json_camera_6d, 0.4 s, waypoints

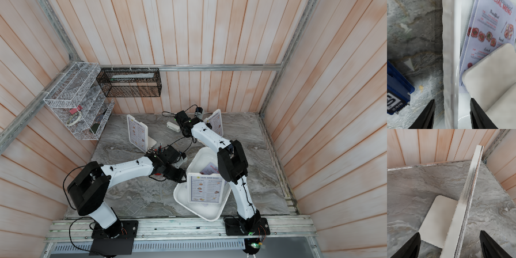R 64 -13 930, 50 -14 85, 87 13 -48, 74. L -58 261 846, 49 54 68, 78 6 -62, 44. Camera 883, -1 -63 -77
{"right": {"position": [0.064, -0.013, 0.930], "rotation": [0.045, -0.981, -0.189, 0.865, 0.133, -0.483], "gripper": 0.074}, "left": {"position": [-0.058, 0.261, 0.846], "rotation": [0.378, -0.839, 0.391, 0.783, 0.064, -0.619], "gripper": 0.044}}

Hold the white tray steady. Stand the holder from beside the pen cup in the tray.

{"right": {"position": [0.063, -0.008, 0.936], "rotation": [0.045, -0.984, -0.173, 0.872, 0.123, -0.473], "gripper": 0.075}, "left": {"position": [-0.057, 0.260, 0.845], "rotation": [0.379, -0.842, 0.385, 0.779, 0.066, -0.623], "gripper": 0.045}}
